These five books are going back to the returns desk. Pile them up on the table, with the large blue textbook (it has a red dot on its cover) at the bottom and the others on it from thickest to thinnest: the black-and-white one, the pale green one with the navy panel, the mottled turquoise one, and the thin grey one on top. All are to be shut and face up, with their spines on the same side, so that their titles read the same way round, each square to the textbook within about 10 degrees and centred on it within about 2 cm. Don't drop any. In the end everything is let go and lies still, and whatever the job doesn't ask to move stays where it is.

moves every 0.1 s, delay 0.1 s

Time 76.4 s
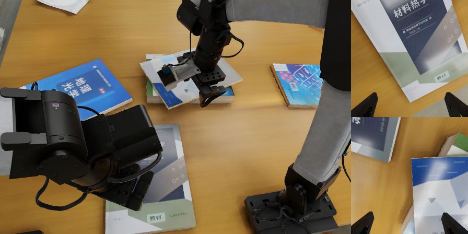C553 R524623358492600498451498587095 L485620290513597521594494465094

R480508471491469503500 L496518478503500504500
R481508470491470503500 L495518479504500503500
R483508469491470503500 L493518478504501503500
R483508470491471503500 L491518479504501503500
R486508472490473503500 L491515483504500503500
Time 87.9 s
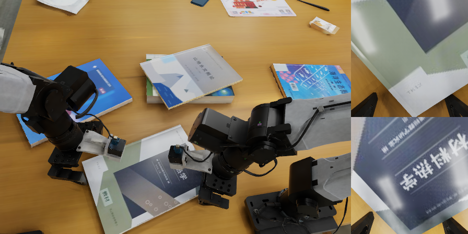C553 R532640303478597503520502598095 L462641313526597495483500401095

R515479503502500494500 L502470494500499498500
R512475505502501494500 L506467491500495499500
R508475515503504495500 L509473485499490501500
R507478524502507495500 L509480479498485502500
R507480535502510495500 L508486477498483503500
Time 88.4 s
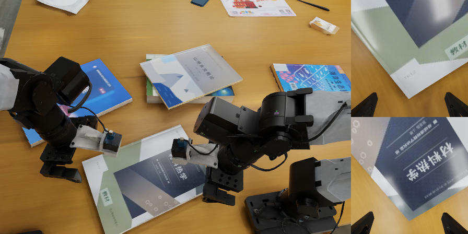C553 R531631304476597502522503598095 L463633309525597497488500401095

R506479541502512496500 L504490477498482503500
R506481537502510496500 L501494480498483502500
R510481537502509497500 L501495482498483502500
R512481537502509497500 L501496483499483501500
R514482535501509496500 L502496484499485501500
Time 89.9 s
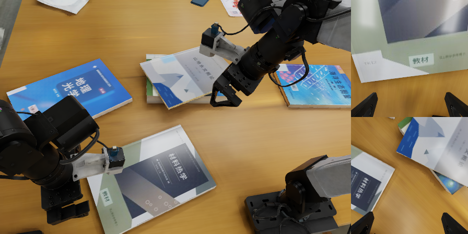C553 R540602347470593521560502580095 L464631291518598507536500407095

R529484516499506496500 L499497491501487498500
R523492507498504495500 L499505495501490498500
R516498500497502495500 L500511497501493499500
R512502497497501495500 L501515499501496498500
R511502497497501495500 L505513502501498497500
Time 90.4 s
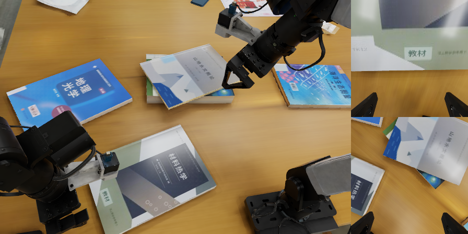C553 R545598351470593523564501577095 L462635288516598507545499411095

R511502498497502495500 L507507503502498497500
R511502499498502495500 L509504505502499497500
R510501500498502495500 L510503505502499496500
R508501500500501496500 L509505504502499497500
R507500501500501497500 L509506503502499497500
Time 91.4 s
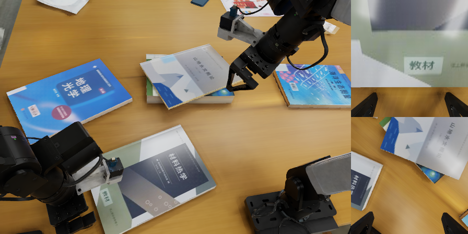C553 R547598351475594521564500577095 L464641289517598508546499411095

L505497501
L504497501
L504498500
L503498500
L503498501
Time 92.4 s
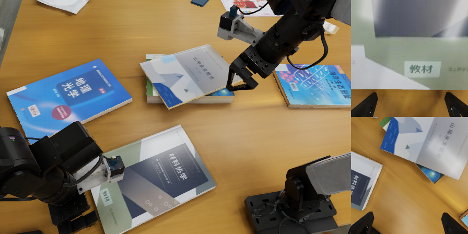C553 R547598351475594521564500577095 L465640290519598509547499412095

hold
L504500502
L508500505500501501500
L510500506
L512498508
L524492515504502495500
L534489522506502491500
L535489522506502491500
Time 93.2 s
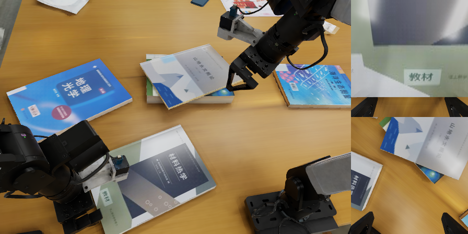C553 R547598351475594521564500577095 L467641291517598507546499411095

L544488528507502490500
L554487534508503489500
L562487539508504489500
L567487541508504488500
L568487541508505488500
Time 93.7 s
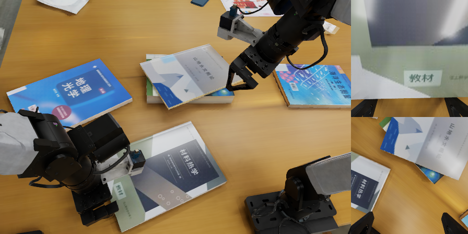C553 R547598351474594521564500577095 L477641297516599507544499410095

L567488540507505489500
L565488538507505490500
L563489537506506490500
L562490535506506491500
L560492534505506492500
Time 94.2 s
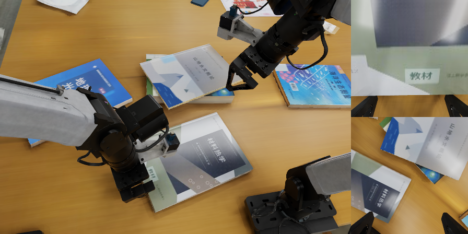C553 R547598351474594521564500577095 L494640308519598508540500408095

L559492533504506492500
L558493531504506493500
L556494529504506493500
L554495527503506494500
L545496522503506495500
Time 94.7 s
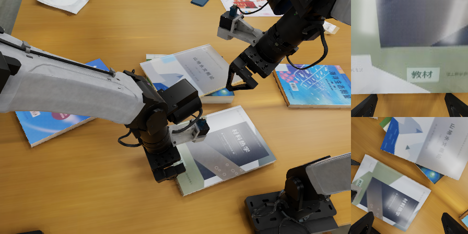C553 R547598351474594521564500577095 L511639318521597509536501407095

L537498517502505496500
L525499510501504497500
L517501506501503497500
L508503501500503498500
L501505498499503500500
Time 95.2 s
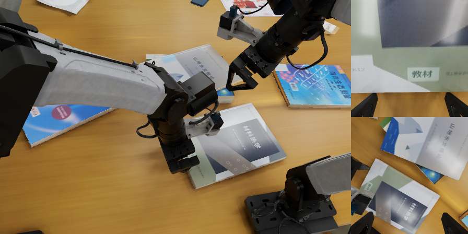C553 R547598351474594521564500577095 L515639321520598508535501406095

L496506495499503501500
L495507495498503501500
L493505494
L494499496
L496490496
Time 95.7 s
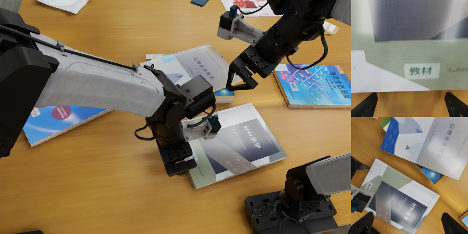C553 R547598351474594521564500577095 L513641319518598506533500406095

L499480498
L501480499
L502484499
L503489500
L504490501
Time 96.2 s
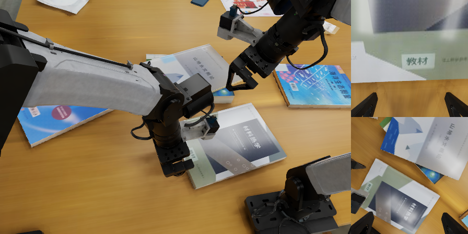C553 R547598351474594521564500577095 L512639318518598506533499405095

L504490502
L505490502
L505491502
L504493502
L502496501
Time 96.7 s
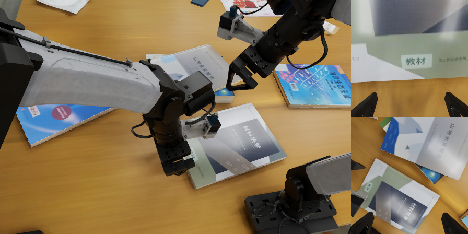C553 R547598351474594521564500577095 L513636318519598506531499405095

hold
hold
hold
R496500503 L500492501
R492500506500498499500 L499484501
R486501510499497499500 L495489508499494500500
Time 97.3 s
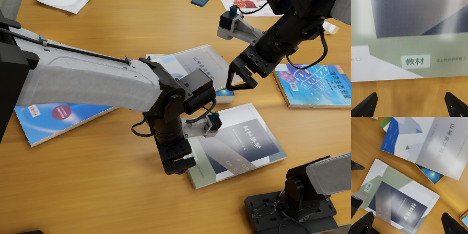C553 R547598352474594521564501577095 L513635319519598505531499405095

R482501513499496499500 L490498515498489501500
R479502514500495499500 L480508525496482502500
R479502514500496498500 L474515531495477503500
R478503513500496498500 L471512533493474503500
R478504513500496498500 L471509532492473503500
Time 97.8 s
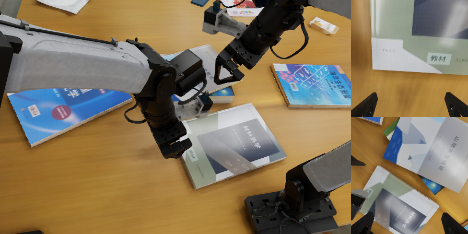C553 R538599357474595517558502581095 L507631329520598508549497413095

R487503509 L480510519493480503500
R487504508500498498500 L478509517492480504500
R485504509500498498500 L474509517491478504500
R487504507 L479510512492483504500
R486506507500498497500 L473512517492480504500
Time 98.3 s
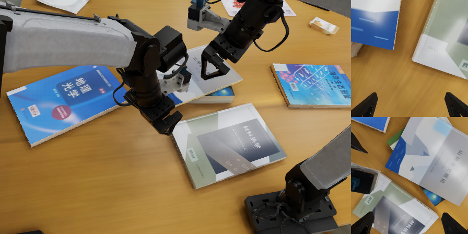C553 R531600361473595515554502584095 L499627340518598509570493429095

R485507507500498497500 L470516517490478504500
R480508509500497497500 L466516521490475503500
R479510509500497497500 L461517523490472503500
R479510508500497497500 L460516521489472503500
R479510508500497497500 L462516519489472503500
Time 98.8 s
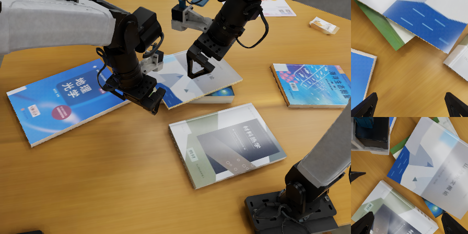C553 R524603364474596512550502587095 L487627351516598508587489453095

R478510508501497497500 L462516518489472503500
R478511507501497497500 L460517515489472503500
R479512506500497497500 L459517513489472502500
R479513506500497497500 L458518512488472502500
R479513506500497497500 L458518511488472502500
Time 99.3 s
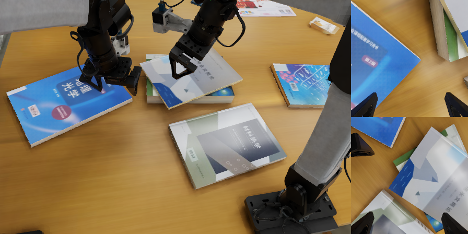C553 R514607367475596510545502590095 L471626361515599506598486486095

R479514504500497497500 L458518510488472502500
R478514503500497497500 L457518507488472502500
R479515502500497497500 L456518505488472501500
R479516502501497497500 L456518504488471501500
R480516501501497496500 L456518502488471501500
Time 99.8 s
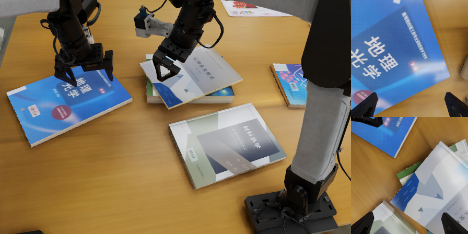C553 R505611368476597508539502592095 L454626368514599505597485521095

R479517501501497496500 L456519501488472500500
R479517501500497497500 L457519499488472500500
R480518500500498497500 L456520497487472500500
R481518499500498497500 L456521496487472500500
R480518498500498497500 L457522493487472499500
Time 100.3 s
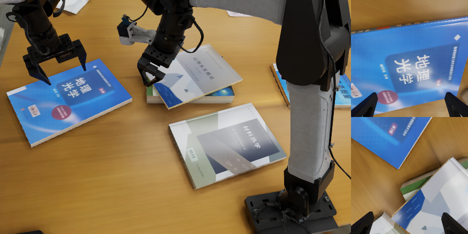C553 R496617368477597507535502594095 L435626372515599503583486554095

R480518498501497497500 L457522491487472499500
R480519497501497496500 L457520489487472499500
R481520497501497496500 L457517490487472499500
R481520496500497496500 L458516488487472498500
R482521495500498496500 L458516485487472498500
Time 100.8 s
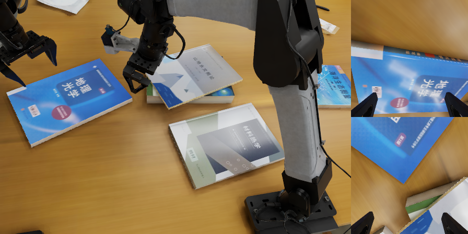C553 R487623367478597505529501596095 L416627372516599502559489580095

R483521495500498496500 L459517481486471497500
R484522494500498496500 L459517480486472497500
R487519495500498497500 L468518482487476497500
R490516495501499497500 L477518483488481497500
R496522497 L491529485489488497500
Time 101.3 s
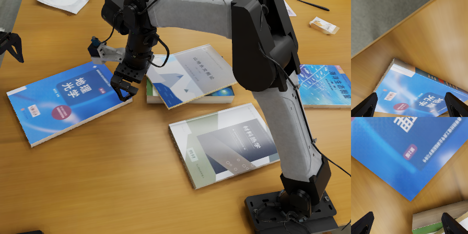C553 R480629365479598504525502597095 L399626369518598502530492595095

R498527499 L498538488490493497500
R501532499 L503544490491496497500
R504532498499501496500 L504543489491497498500
R503529497499500496500 L506540490492498498500
R500524498500500496500 L507535491493498499500
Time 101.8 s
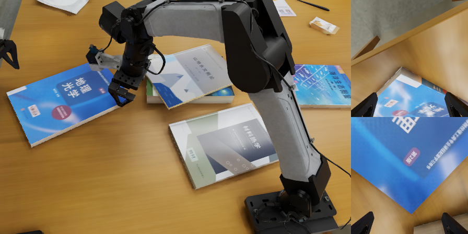C553 R479635366478598505525501597095 L398632368519598501525495597095

R499522498500500497500 L508533491493498499500
R499522497499500496500 L510532490492499499500
R499520496499501496500 L510531490492499499500
R500516497500501497500 L509529489492499499500
R501513497500501497500 L507530487492499499500
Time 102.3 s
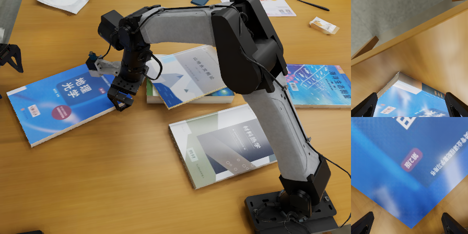C553 R478640366479598504525501597095 L399635369519598501525494597095

R502513497500501497500 L505530487491499499500
R504513496500500496500 L505528488492499499500
R505513496500500496500 L504526488492499499500
R505513495499500496500 L505525488492499499500
R505513495499500496500 L505525487491499499500
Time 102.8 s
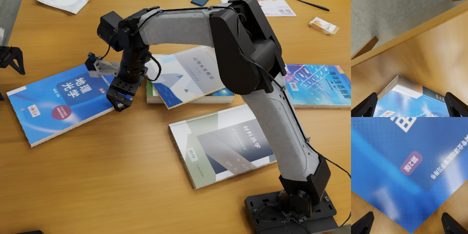C553 R477640366478598505525501597095 L399637369519598502525494597095

R505513495499500495500 L505524487491499499500
R505513495499500495500 L505524487491499498500
R505511495499500496500 L505521487492499498500
R504506497 L504513491495499499500
R504504498 L502504495
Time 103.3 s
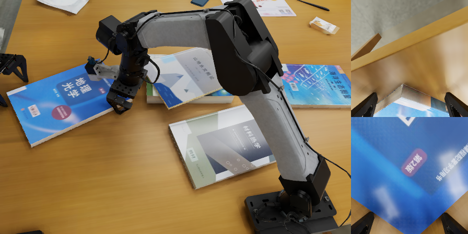C553 R477642365481598505525500597095 L400642367520598497524498597094

R504504497 L502504495
R504503498 L502504495
R504503498 L502504495
R503503498 L502504495
R503503498 L502504495
R494498500 L509499494
R486492502500500500500 L516493493
R483492503 L519494493
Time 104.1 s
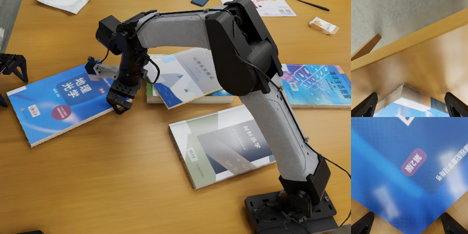C553 R477643366483598504526500597095 L401642366519598496524500597094

R483492502 L518493494
R480490500501499505500 L518493497500500496500
R474488499501498509500 L521494497500500493500
R477489486499498509500 L528494494499503491500
R479490473496499509500 L534494491498505489500
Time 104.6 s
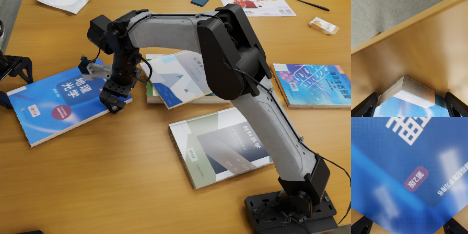C553 R473643366482598505527500596095 L404642365519598494524501597094

R483490462496502509500 L538494487498509489500
R487490453497506509500 L541494483497512489500
R488489446497508509500 L544494480497516489500
R486488444498510509500 L544494478497518489500
R484487445498510510500 L544494477496518489500
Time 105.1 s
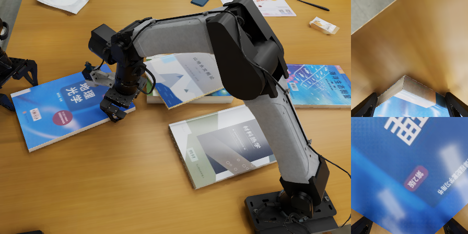C553 R477642354483598507540500592095 L409642362519598492535501594095

R483487447499511511500 L545494476496519490500
R482486448499512512500 L545494475496519490500
R500500500500500500500 L500500500500500500500
R500500500500500500500 L500500500500500500500
R495495510499496500500 L498500502
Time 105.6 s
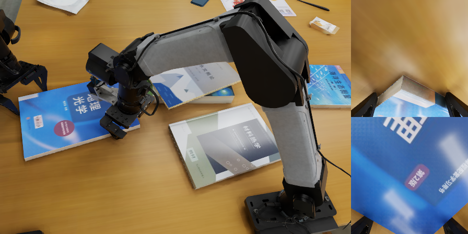C553 R481642344486599509550499586095 L414642360518598490546501589095

R493495515499496501500 L500500503
R493495513500496502500 L499499502
R480489505502496509500 L509497498499500496500
R467483499503495515500 L519495493497502492500
R458478496504495519500 L526493489496503489500
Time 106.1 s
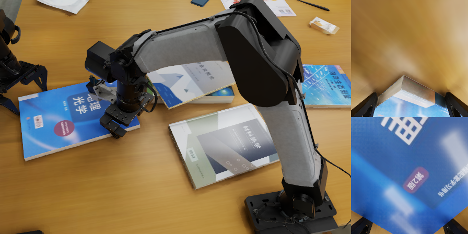C553 R481642344489599506549500587095 L414642360518598490546501589095

R462478486504501519500 L531493485496508489500
R465478473504506519500 L536493480495512489500
R468478462504510518500 L542493475495516489500
R470478456503512517500 L546493471495518489500
R470478456502512516500 L548493469494519489500
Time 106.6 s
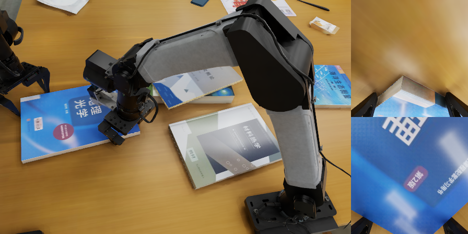C553 R481642336487598512558498582095 L415642358517598488552501585095

R500500500500500500500 L500500500500500500500
R500500500500500500500 L500500500500500500500
R496499505500497502500 L497499505500496499500
R495498502502498502500 L499499504500497499500
R496498503 L499499504500497499500
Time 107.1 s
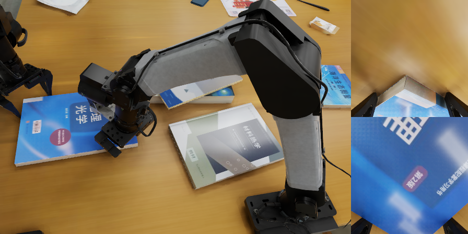C553 R481642331487599511561499579095 L417642357515598487557502582095

R483491507502496507500 L510495500498497494500
R469485512502493513500 L522492495496498489500
R464482514502491515500 L526490493495498488500
R467481501503497515500 L530491488495502488500
R469481487504503515500 L536491483495507488500
R472481476504509515500 L542491478495511488500
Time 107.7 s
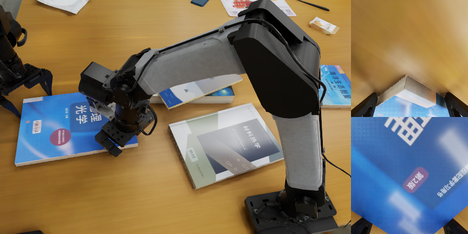C553 R481642331487599511560499580095 L417642357516598487557502582095

R474481465504512515500 L547491473494514488500
R475482459502513514500 L550491469494516488500
R474482458501514515500 L550491467493517488500
R474483458501514515500 L550492466493517488500
R474483459501515515500 L551491464492517488500
